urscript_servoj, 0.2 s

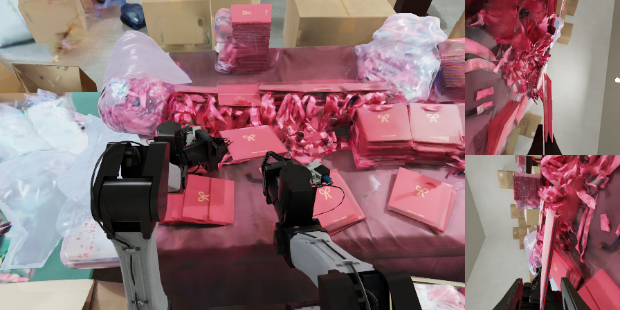R joints 4 67 18 35 -2 85, 357 -114 172, 97 9 -23, -23 -10 -97, 40. L joints -3 116 54 47 55 -89, 461 -22 136, 51 -85 -15, 25 -2 97, 3. Camera -114 1 749, 65 -3 -76, -5 -100 0
servoj([0.0619, 1.1671, 0.3113, 0.6191, -0.0351, 1.4883]) # right
rq_move(144) # right
servoj([-0.0521, 2.0272, 0.9468, 0.8178, 0.9645, -1.5579]) # left
rq_move(246) # left

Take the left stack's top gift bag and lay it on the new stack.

servoj([0.0434, 1.3055, 0.3533, 0.6877, -0.0976, 1.5868]) # right
rq_move(163) # right
rq_move(255) # left
